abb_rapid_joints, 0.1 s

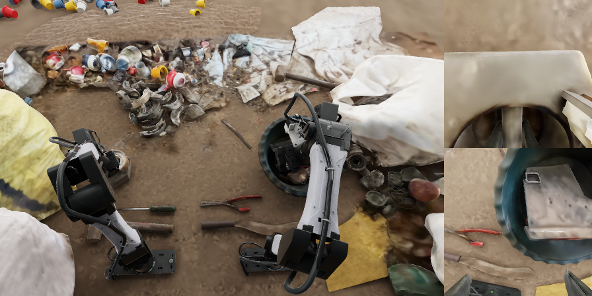R joints -19 73 83 -83 -10 -29, 239 -258 244, 32 8 -94, 22 -98 -1, 91. L joints 29 103 62 -33 5 -5, 331 382 33, 29 6 -95, 54 -84 11, 18. Camera -145 -21 901, 55 -3 -83, -3 -100 2
T_ROB_R: MoveAbsJ [-18.6,73.1,82.6,-83.1,-9.7,-29.0], vmax, fine, tool0;
T_ROB_R: g_MoveTo 91.3;
T_ROB_L: MoveAbsJ [29.2,103.1,62.2,-32.8,5.4,-4.6], vmax, fine, tool0;
T_ROB_L: g_MoveTo 17.6;

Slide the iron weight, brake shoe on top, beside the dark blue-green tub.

T_ROB_R: g_MoveTo 91.8;
T_ROB_L: MoveAbsJ [27.9,100.2,62.7,-33.8,12.7,-0.1], vmax, fine, tool0;
T_ROB_L: g_MoveTo 0.0;
